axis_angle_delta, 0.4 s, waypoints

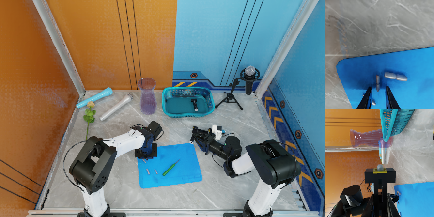R 347 -107 108, 61 78 -11, -6 -9 -99, 16. L 286 127 20, 13 -1 -99, 1 -100 2, 21. Camera -132 55 900, 64 0 -77, 0 -100 1

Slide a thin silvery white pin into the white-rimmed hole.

right position: 0.2 0.0 0.1; rotation: -0.02 -0.70 -0.72 0.5; gripper: 0.0
left position: -0.2 0.2 -0.6; rotation: 0.63 0.78 0.00 1.2; gripper: 2.2
